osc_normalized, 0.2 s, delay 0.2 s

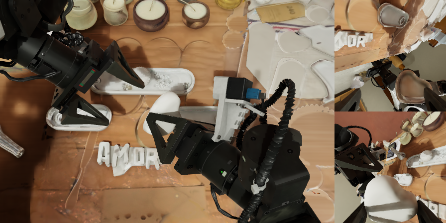R 249 -63 192, 69 68 -25, 27 -57 -78, 68. L 288 16 186, -19 -73 -66, 41 -67 62, 89. Camera 43 -66 625, 46 1 -89, 1 -100 0

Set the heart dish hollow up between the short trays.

[0.002, -0.002, 0.000, 0.000, 0.000, 0.000, -0.14, -0.013, -0.027, 0.026, -0.025, 0.103, 0.044, -0.91]
